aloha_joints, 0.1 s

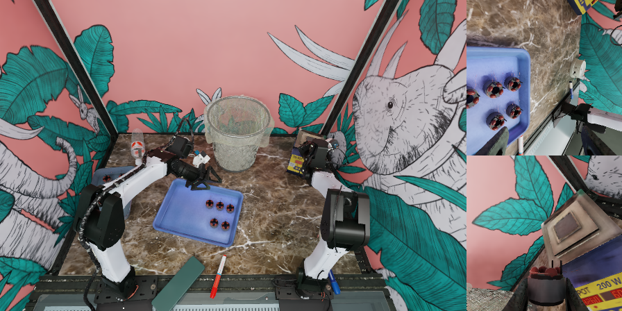R joints -7 100 62 16 4 53, 515 -390 185, 90 -20 -38, -43 -54 -72, 34. L joints -29 104 83 -45 47 -29, 324 21 175, -5 -78 -62, -8 -62 78, 70. Camera -125 -23 900, 63 -4 -77, -1 -100 4
[-0.502, 1.814, 1.457, -0.785, 0.815, -0.509, 0.77, -0.120, 1.744, 1.082, 0.274, 0.073, 0.932, 0.38]

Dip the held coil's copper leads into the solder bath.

[-0.502, 1.814, 1.456, -0.785, 0.815, -0.509, 0.77, -0.113, 1.595, 0.904, 0.458, -0.054, 0.798, 0.24]
